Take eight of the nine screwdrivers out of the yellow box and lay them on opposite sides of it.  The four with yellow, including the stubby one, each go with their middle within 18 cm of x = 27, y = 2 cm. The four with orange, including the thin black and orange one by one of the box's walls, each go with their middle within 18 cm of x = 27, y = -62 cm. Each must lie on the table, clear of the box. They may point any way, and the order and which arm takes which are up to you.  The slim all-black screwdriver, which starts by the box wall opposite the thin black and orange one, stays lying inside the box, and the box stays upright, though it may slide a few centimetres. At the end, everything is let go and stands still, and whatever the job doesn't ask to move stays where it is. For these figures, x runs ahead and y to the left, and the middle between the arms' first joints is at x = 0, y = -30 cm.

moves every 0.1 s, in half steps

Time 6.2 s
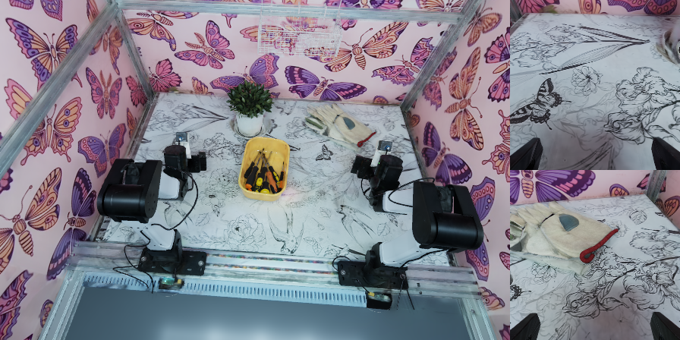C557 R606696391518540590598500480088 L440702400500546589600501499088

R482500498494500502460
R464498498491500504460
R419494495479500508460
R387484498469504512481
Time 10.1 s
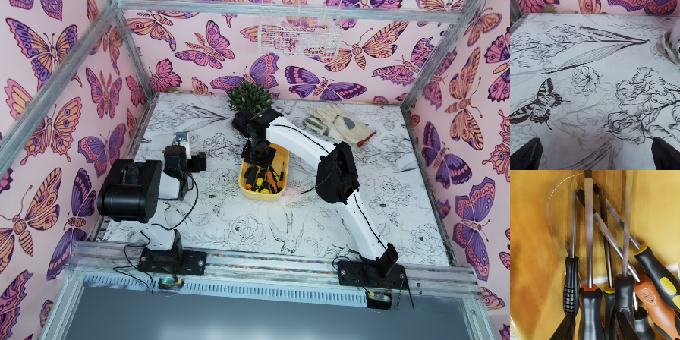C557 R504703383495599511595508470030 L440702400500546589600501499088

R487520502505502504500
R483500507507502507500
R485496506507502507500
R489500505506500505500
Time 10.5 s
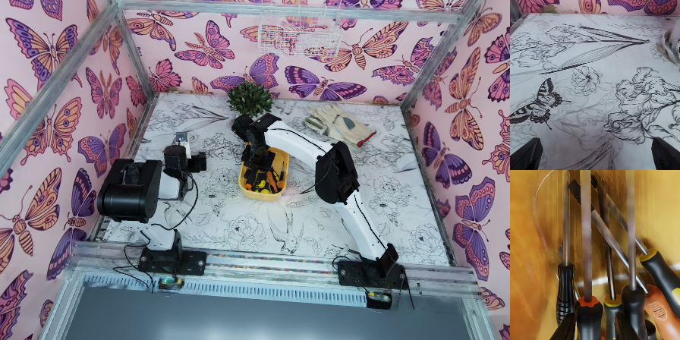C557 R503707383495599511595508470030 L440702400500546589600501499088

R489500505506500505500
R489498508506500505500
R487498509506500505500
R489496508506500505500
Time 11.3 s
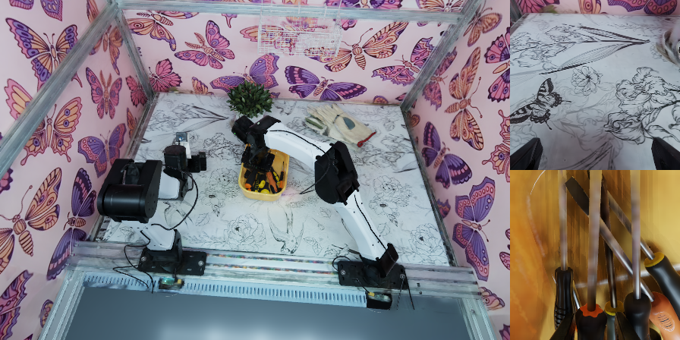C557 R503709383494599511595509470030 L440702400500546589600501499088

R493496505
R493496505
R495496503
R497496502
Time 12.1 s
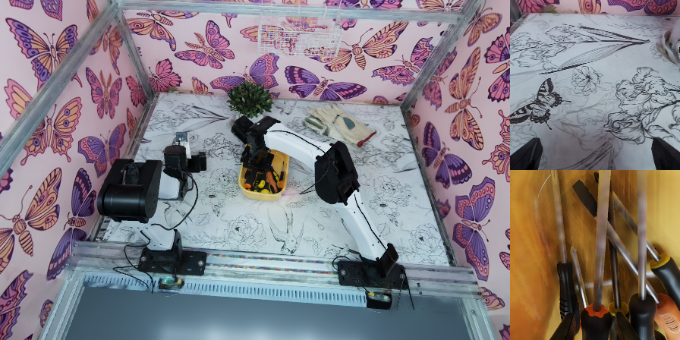C557 R502709384493599513595511470030 L440702400500546589600501499088

hold
R503498498
R503496498
R503496498
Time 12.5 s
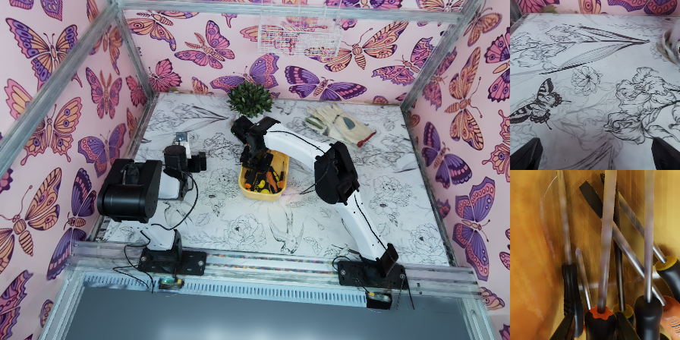C557 R501709384492599514595512470030 L440702400500546589600501499088

R504496499
R504496499499500498470
R503496498499500498470
R502496499500500500480
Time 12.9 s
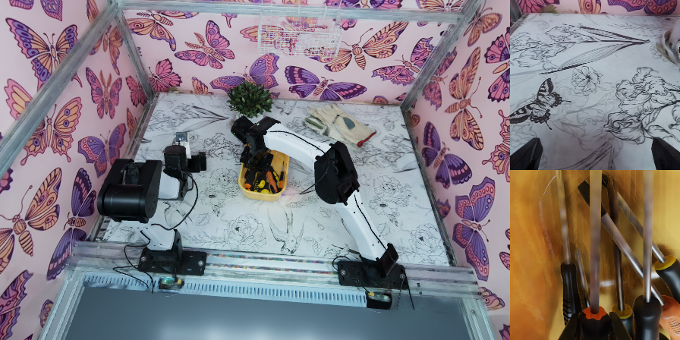C557 R501709384492599514595512470021 L440702400500546589600501499088

R503496501500500500480
R502496499500500500480
R503478498
R503460498
R508420494503500501490
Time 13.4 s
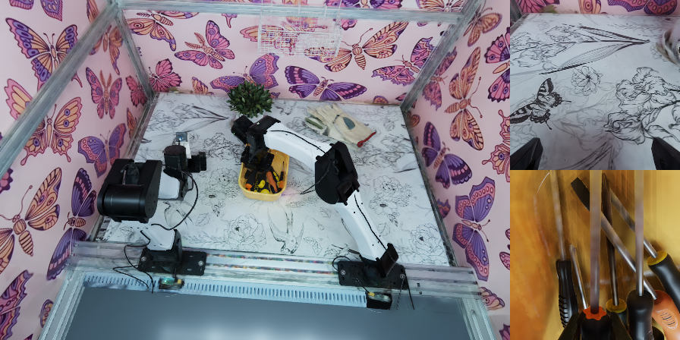C557 R502707384494599512595510470021 L440702400500546589600501499088

R508386497506500505490
R549386486510498508490
R588392476512496511490
R635422467511492505490 L500484500
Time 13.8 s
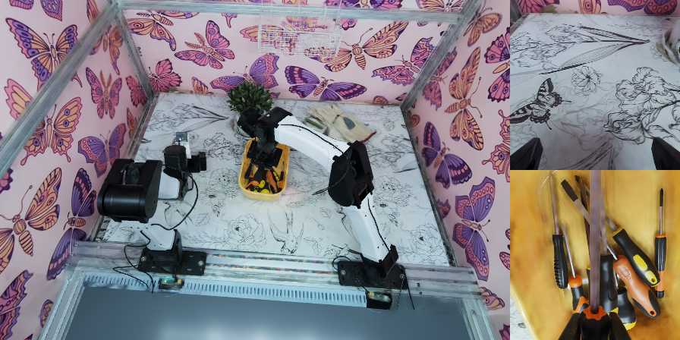C557 R511693377493599513595510471021 L440702400500546589600501499088

R652450484513490505490 L500468500
R656484494511488502490 L520434494491502501460
R655504492509484499490 L539402493484504501460
R650506488509480499490 L582406477462508505470
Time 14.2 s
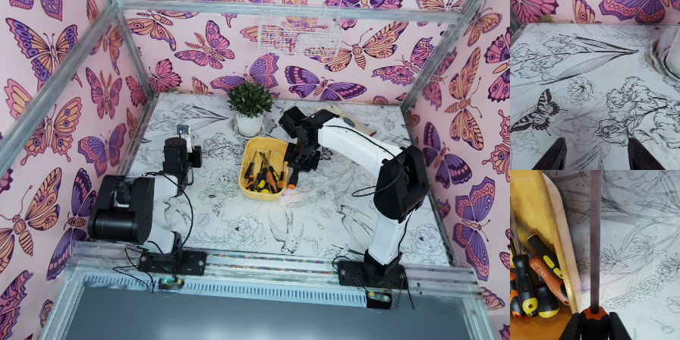C557 R540690372496599514596507472021 L445689400503546589600501496046

R651500485510478500490 L609440454436510510491
R652496484510476500490 L626504425411510516495
R654498483508474502490 L622546406398506522500
R653502479507472500490 L613566397396502526500
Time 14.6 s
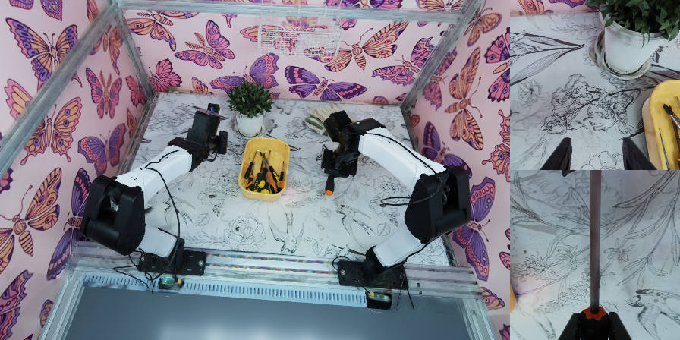C557 R569690367499599515597505476021 L473679396513570570598500481040

R654506476506472498490 L608564393396502529500
R651518475505470497490 L605550395403502528500
R649528477505468497490 L606538400407502528500
R630562480505466497490 L595542402414504523500
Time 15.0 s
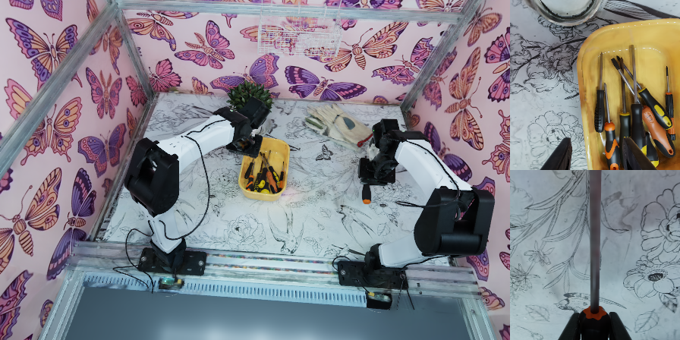C557 R593692362502599514598501480021 L494684388510592537597500474040

R610586487508466497490 L580546405420504522500
R564598502509468499490 L544544416436502520500
R534596518512472499490 L523534431451500517500
R512578531513478501490 L498518448466498514500
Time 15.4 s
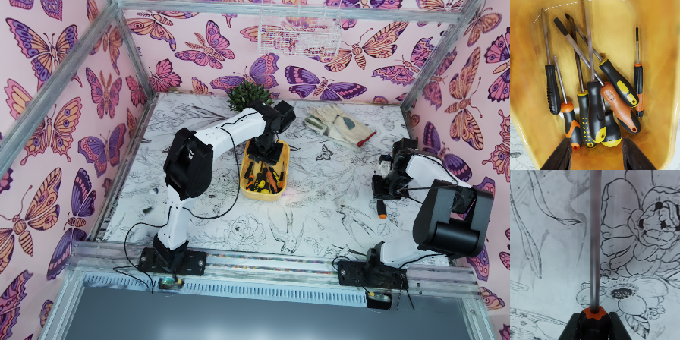C557 R608708356503599511600498490021 L509691379504600507595498470039

R504558534516486501490 L488506465478496510500
R501530533516492501490 L486502476486496507500
R499516527512494504490 L487502482490498507500
R498510521508496504490 L490502485492498506500
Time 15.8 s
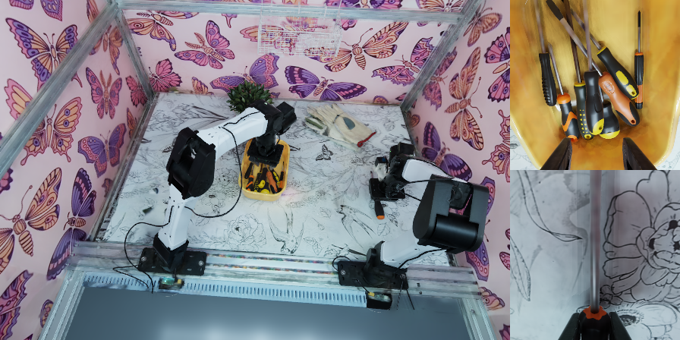C557 R609712358504599515600497494021 L509691377503600502595498470039

R496510515506496505490 L488502486493498507500
R495510511505498507490 L490500490495498506500
R495510511505498507490 L494502495496500505500
R495510506503498505490 L496502498
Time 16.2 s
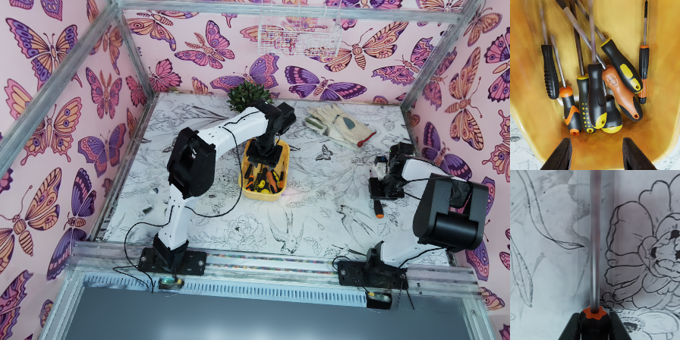C557 R609713359503599516600498495021 L508691375501600499596499471039

R497506502
hold
hold
hold
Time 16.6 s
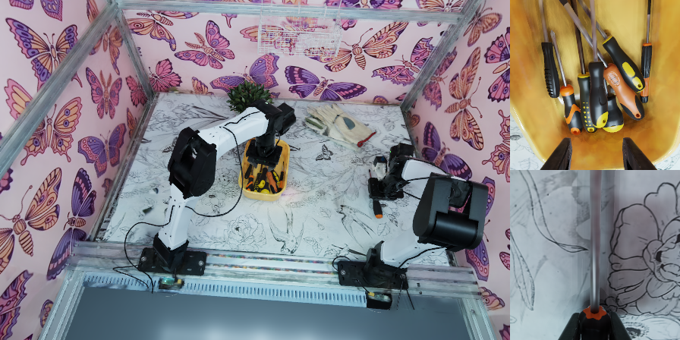C557 R608713360501598517600500496021 L508691375500600499596499471039

hold
hold
R502500499500500500520 L504526502503494508494
R502500499500500500520 L507550500505488514494
R500500500500500500517 L506550501505488514500
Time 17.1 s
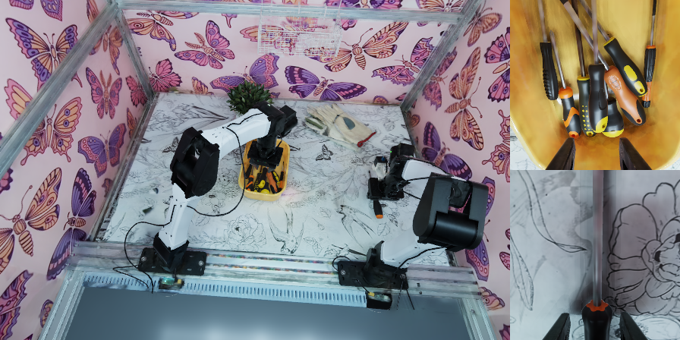C557 R608713360501598517600500496039 L508695375497600499596502473034

R499500498 L501554502504490509500
L492550503505494507500
L491548504505496504500
L495544506
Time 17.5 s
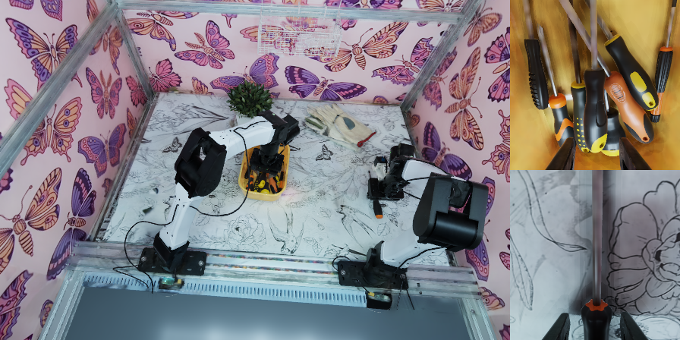C557 R608713360501598517600500496039 L509701374494600499597505475034

L497536507
L497532507
L495530506
L493530505
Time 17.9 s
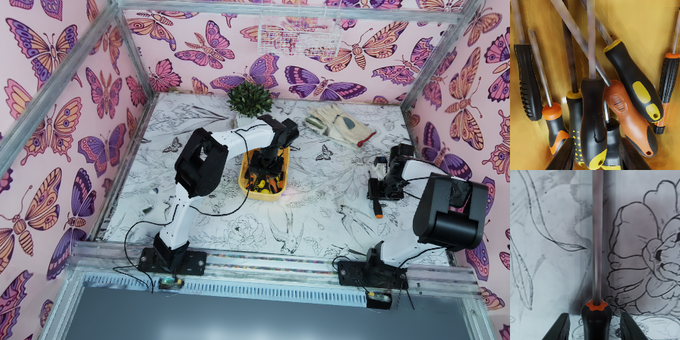C557 R608713360501599517600500496039 L509705374495600500597505475034

L493530505
L492530503
L491524501
L491518501
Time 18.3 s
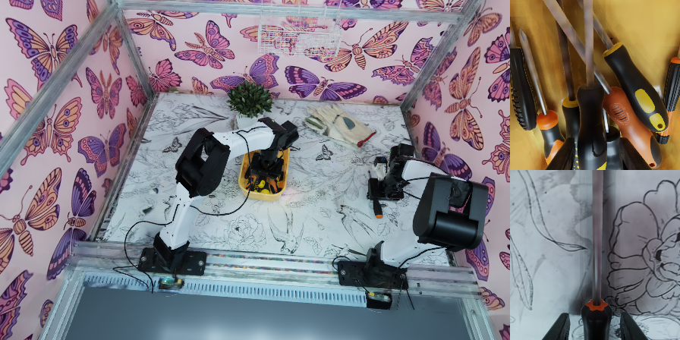C557 R608713360501599517600500496039 L509707374495600500597505475034

L491514501
L491512501
L490512500
L490512500
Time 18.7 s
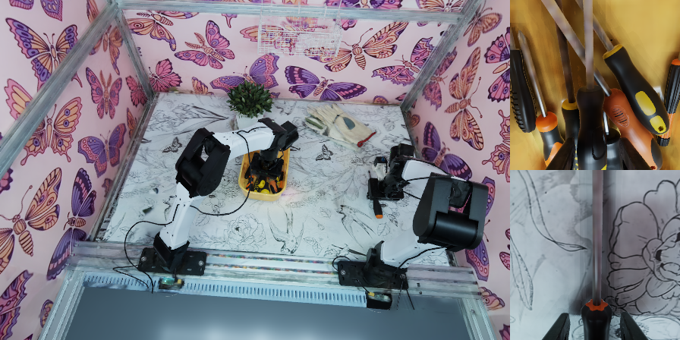C557 R608713360501599517600500496039 L509708375495600500597505475034

L491510501
L494506502
L497504502
hold
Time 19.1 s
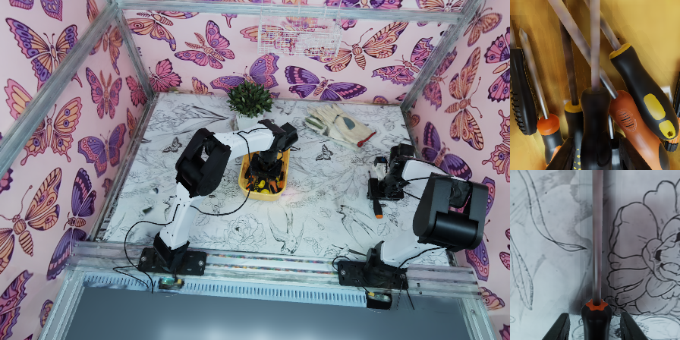C557 R608713360501598517600500496039 L508709374494600501597506476034

hold
hold
L500500500500500500466
L500500500498500501466
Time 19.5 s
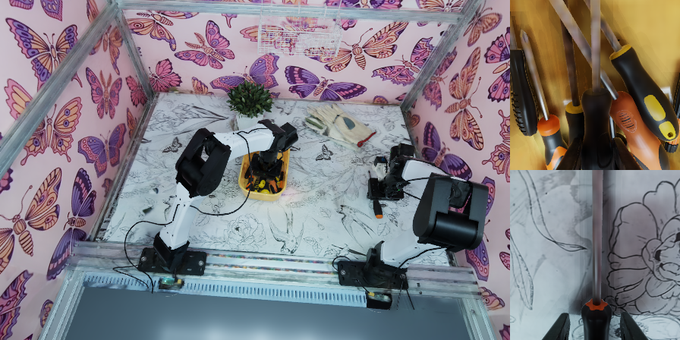C557 R608713360501598517600500496039 L508709375494600501597506476023

L499500498498500501478
L499500498498500501478
L499500498498500501478
R500484500 L499480498
R500470500 L499462498
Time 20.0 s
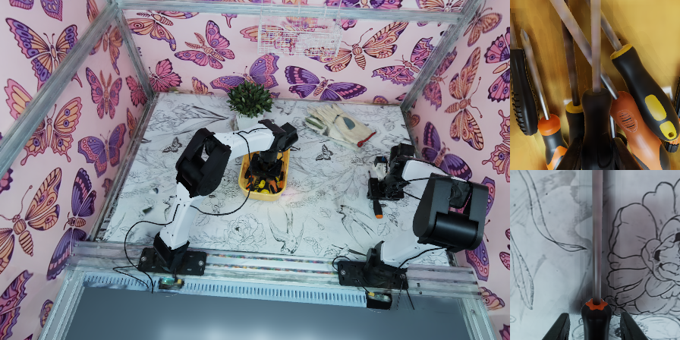C557 R608713359501598518600500496039 L508709374493600501597507476023

R498430504501498497472 L500420500501500497490
R496394508501496497472 L500382500504500495490
R464380515501494494484 L470374492508498490490
R432388511497490492500 L437374480513498486490
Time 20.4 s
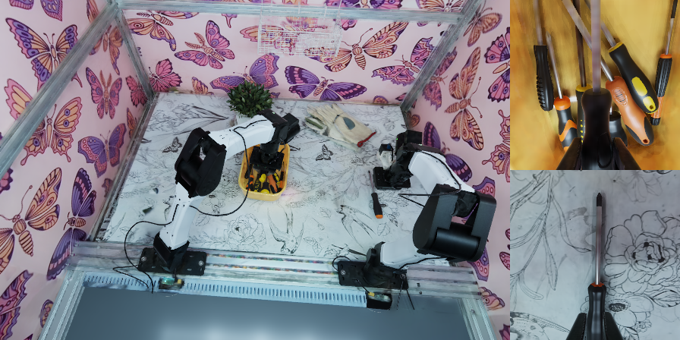C557 R606697364502597523600498499012 L507698375494600501597506477023

R385426507492488491500 L384402463511496488490
R369454508490492490500 L352428455509494489490
R361478514493496486500 L338462452509494492490
R363492524496502483500 L342482459509496489490
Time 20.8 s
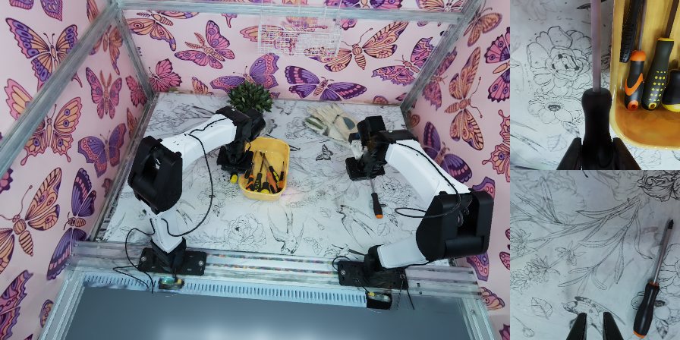C557 R580689366501598522599495514012 L480690367494600501599506485023

R367502534497504482500 L350488463513498486490
R368502541500506483500 L352490466515500487490
R367498546505506482500 L358502467515502487490
R364496546507504483500 L361518468514506488490
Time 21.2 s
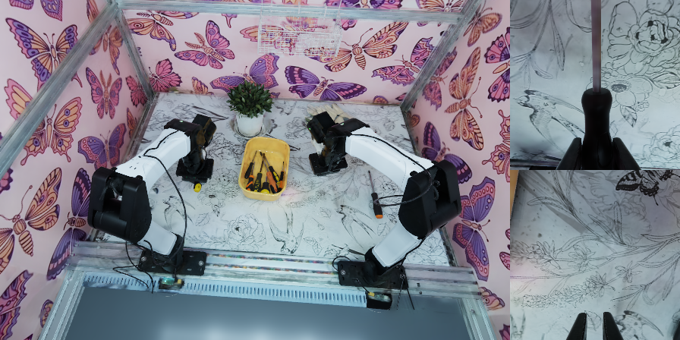C557 R555690371505598521597490521012 L452692359496600502600504496023

R363498544506502481500 L384554473512508489490
R364500543506500481500 L408582483515512490490
R366506542505498479500 L454592500516514491490
R368512538504498478500 L485588520520514491490
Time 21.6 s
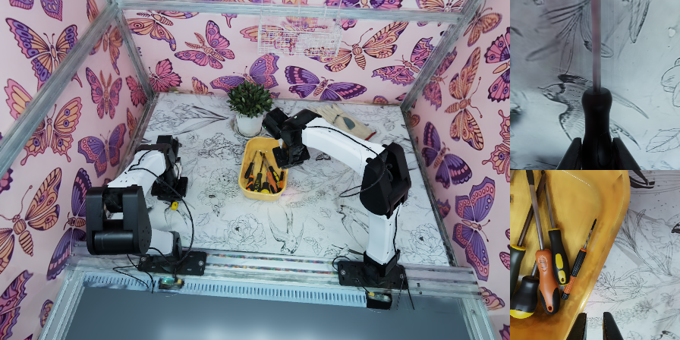C557 R527689379507597525595486526012 L434706350497600498600503500023

R388524532504498478500 L504560541524514493490
R408534525502498479500 L511544544524512493490
R450538513501500477500 L510518542523508494490
R474534511501502480500 L510504532518506495490
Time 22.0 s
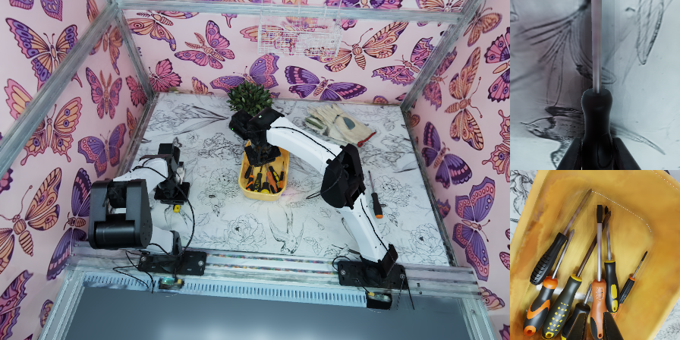C557 R509693383510596527594482530012 L434714352498600503600502496023

R499524503500502483500 L510498525513506494490
R509514503501504484500 L510496518511506495490
R514510503503504486500 L510496515508506494490
R509510503504502488500 L510496515508504494490
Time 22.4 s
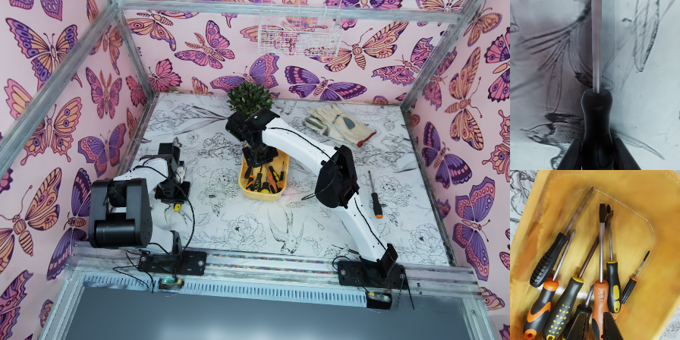C557 R509694383512596526593480530012 L435714354499600505600501495023

R508514504502502489500 L508494511508504494490
R508514504502502489500 L506496508507502495490
R505514504502502492500 L503496505
R504508502501502494500 L502496503
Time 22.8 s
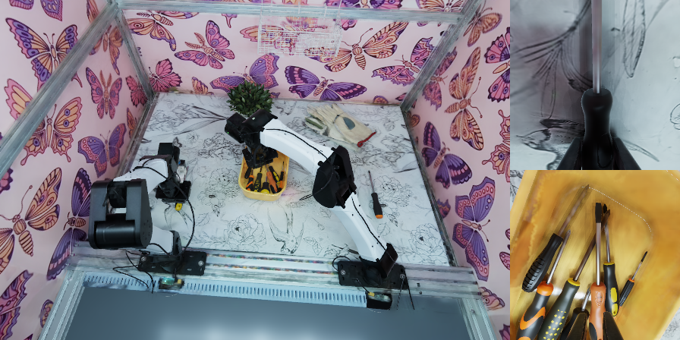C557 R509696383516595526593476529012 L436714355501600507600499494023

L499496503
hold
hold
hold
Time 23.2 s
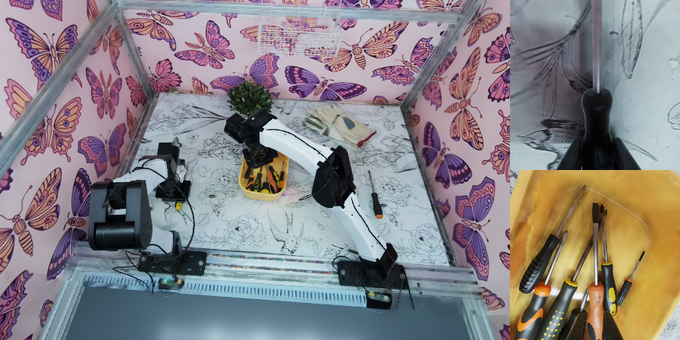C557 R510695383517595527593475529012 L436714355501600508600499494023

hold
R506526508 L500498500501500502518
R510544515 L500500500499500503518
R513548515 L500500500498500501516
R506538520
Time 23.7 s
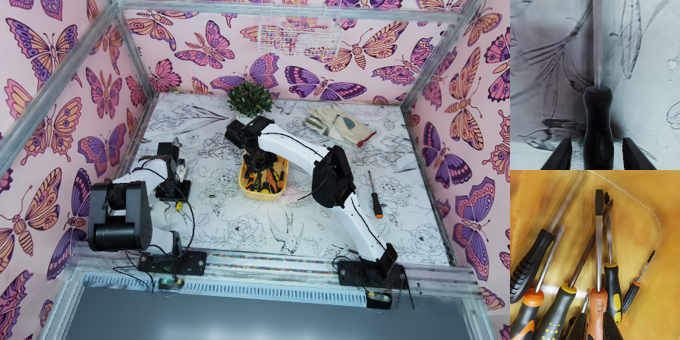C557 R511702383520595525592473529012 L436713355501600509600499494039

R504528527505498507500
R505526525505498507500
R506524523505498507500
R505518521505500507500
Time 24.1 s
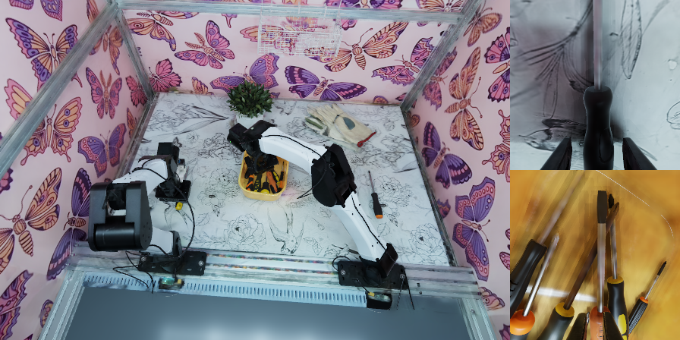C557 R512708384519595525592474529012 L436714355501600509600499494039

R502512520505500507500
R502508520505500507500
R507510517
R509516513
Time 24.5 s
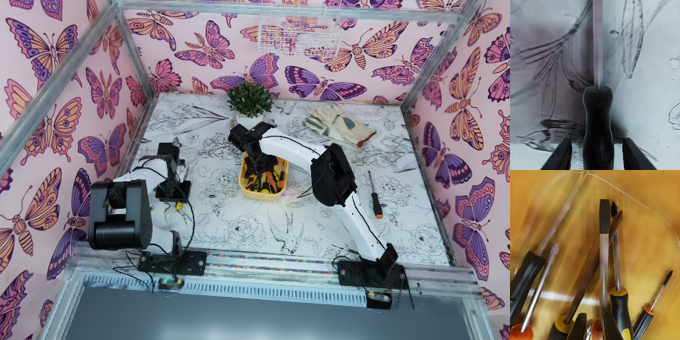C557 R511710386518595526592475529012 L436714355501600508600499494039

R509512513
R508508511
R510508510
R510508510
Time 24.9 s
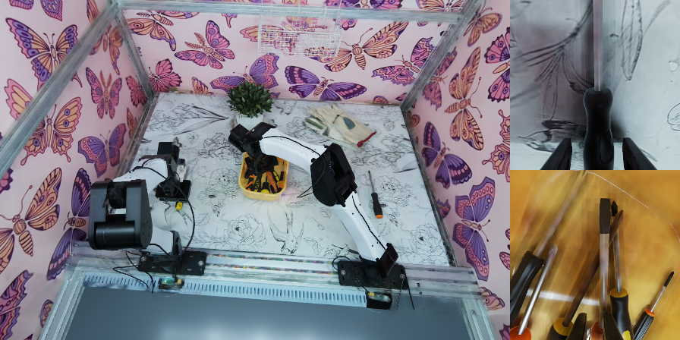C557 R511710386518595526592474529012 L436714355501600508600499494039

R510508510
R510508510
R508508509
R508508509
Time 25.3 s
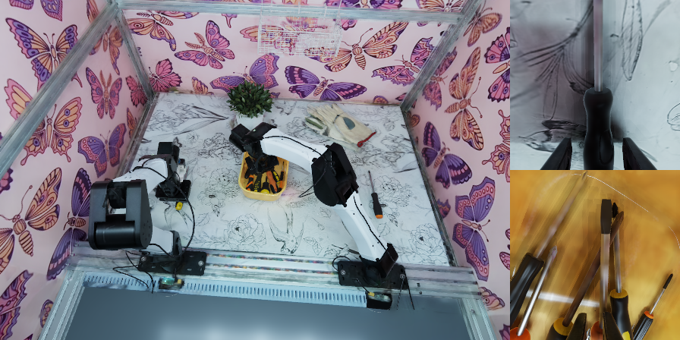C557 R512710387517595527592475529012 L436714355501600508600499494039

R509508506
R506508501
R505508497
R505508494
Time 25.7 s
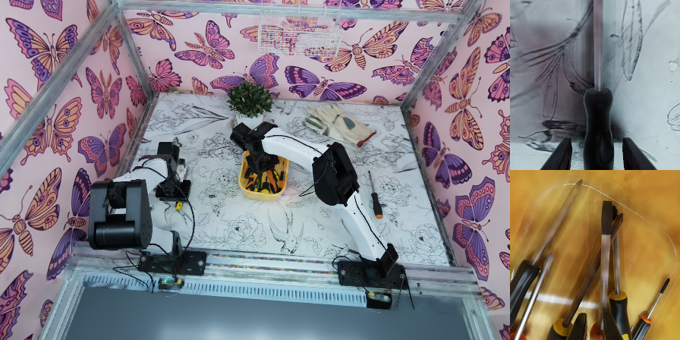C557 R512710388516595528593476529012 L436714355501600508600499494039

R504508495
R504508495
R504508495
R502508496
R502508496
R502508496
R502508496
R501498494
R502486492
R505484494
R510480493
R510480493
R510482493
R510482493
R507482493
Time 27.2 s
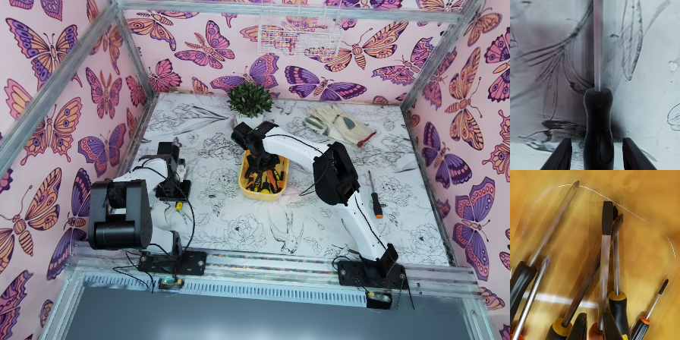C557 R512710388516595528593476529012 L436714355501600508600499494039

R506482491
R506482491
R506482491
R506482491
R501482494
R493482497
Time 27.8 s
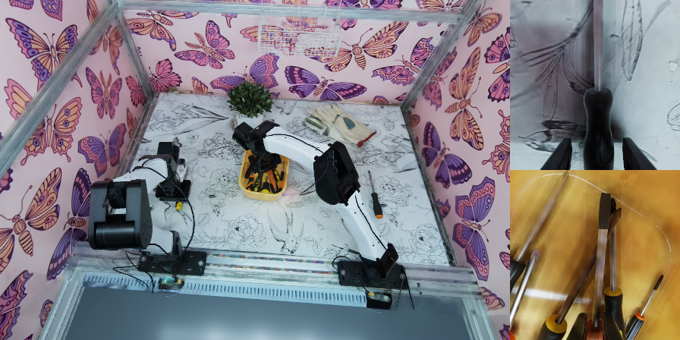C557 R514710387518595525592475529012 L436714355501600508600499494039

R492482498
R490484500
R490486502
R489490505
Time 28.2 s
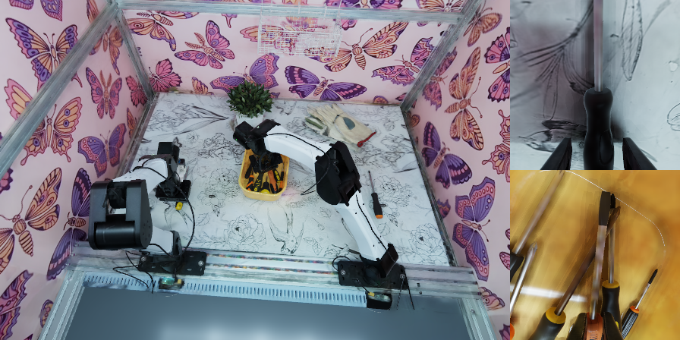C557 R515708387519595525592474529012 L436714355501600508600499494039

R490494507
R490496507
R491498508
R491498508
